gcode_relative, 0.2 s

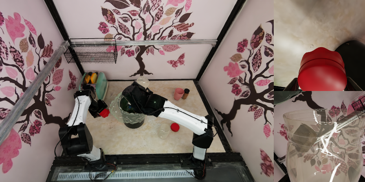R 326 42 390, 97 -7 -25, 20 82 54, 74. L 291 305 158, 15 -26 -95, 61 -73 29, 67. Camera -131 73 881, 65 -1 -76, -2 -100 0

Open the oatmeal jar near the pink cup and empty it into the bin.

T1 G91 G1 X-0.2 Y3.9 Z-0.9 A-2.7 B-0.1 C0.2 S33.2
T2 G91 G1 X-10.3 Y8.1 Z-25.2 A3.5 B2.0 C-2.4 S26.2
